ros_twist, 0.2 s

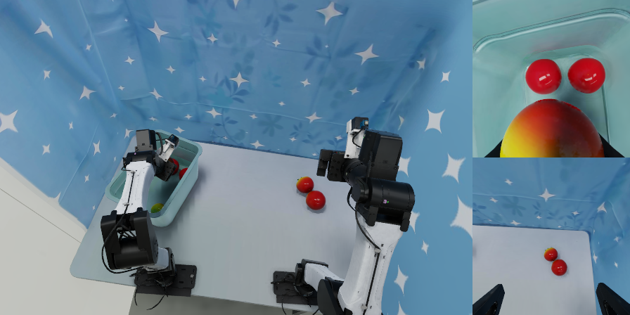R 231 -249 418, 76 -4 -64, -4 -100 1, 94. L 342 284 144, 49 -1 -87, -41 -88 -22, 61. Camera -170 13 971, 57 1 -82, 6 -100 3

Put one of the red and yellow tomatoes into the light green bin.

right_twist: {linear: {x: 0.000, y: 0.000, z: 0.000}, angular: {x: 0.00, y: 0.00, z: 0.00}}
right_gripper: {position: 0.095}
left_twist: {linear: {x: -0.034, y: 0.088, z: -0.206}, angular: {x: 0.19, y: -0.09, z: 0.14}}
left_gripper: {position: 0.020}
